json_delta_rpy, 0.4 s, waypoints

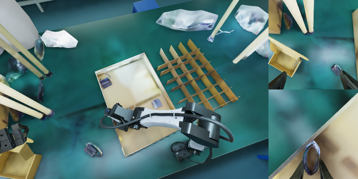R 257 -2 29, 28 33 -90, 75 -67 -1, 27. L 277 352 321, 49 -1 -87, 0 -100 1, 92. Camera 68 -15 819, 39 -15 -91, -36 -93 0

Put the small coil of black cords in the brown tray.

{"right": {"position": {"x": -0.3, "y": -6.3, "z": -0.3}, "rotation": {"roll": -6.7, "pitch": 4.9, "yaw": 0.4}, "grip": 0.00}, "left": {"position": {"x": 0.1, "y": 0.0, "z": 0.2}, "rotation": {"roll": 0.0, "pitch": -0.1, "yaw": 0.0}}}
